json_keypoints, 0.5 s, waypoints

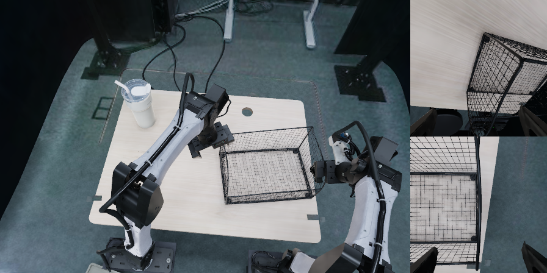R 295 -337 170, 47 6 -88, 15 -99 1, 92. L 325 27 182, 2 -23 -97, 42 -88 22, 90. Camera -34 32 910, 48 3 -87, 8 -100 1
{"right": {"points": [238.6, -344.3, 275.7, 286.1, -281.4, 169.3, 303.2, -391.9, 170.5]}, "left": {"points": [322.3, 54.6, 298.3, 347.9, -21.9, 193.7, 301.5, 75.3, 169.5]}}

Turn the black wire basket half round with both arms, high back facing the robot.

{"right": {"points": [238.6, -345.1, 251.4, 285.9, -279.6, 146.6, 304.6, -389.8, 145.7]}, "left": {"points": [311.7, -5.7, 286.5, 330.9, -63.0, 168.7, 309.5, 46.6, 164.9]}}
